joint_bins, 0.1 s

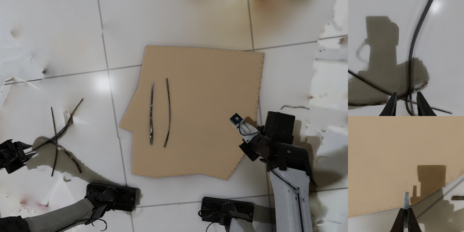R joints -6 99 66 -58 0 -54, 293 -259 62, -3 1 -100, 74 -67 -3, 8. L joints 64 112 81 -61 1 -61, 151 546 54, -2 -5 -100, 82 57 -4, 30. Camera 397 -13 746, -8 4 -100, 11 -99 -5

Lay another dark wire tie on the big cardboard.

119 127 126 129 128 133 0 128 130 125 134 128 127 84
